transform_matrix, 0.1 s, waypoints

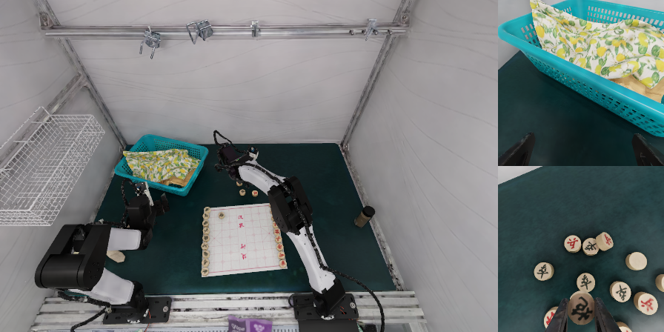R 504 -65 69, 58 -27 -77, -47 -88 -4, 25. L 376 330 79, 88 21 -42, 24 -97 1, 93. Camera -127 -52 872, 64 -1 -77, -2 -100 0
right matrix: 0.671 -0.465 0.577 0.504 -0.382 -0.884 -0.269 -0.065 0.635 -0.039 -0.771 0.069; gripper: 0.025
left matrix: 0.408 0.240 0.881 0.376 0.108 -0.971 0.215 0.330 0.907 0.007 -0.422 0.079; gripper: 0.093

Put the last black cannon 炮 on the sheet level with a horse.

right matrix: 0.618 -0.494 0.611 0.471 -0.418 -0.865 -0.276 -0.056 0.665 -0.085 -0.742 0.092; gripper: 0.020
left matrix: 0.408 0.240 0.881 0.377 0.106 -0.971 0.215 0.330 0.907 0.006 -0.421 0.079
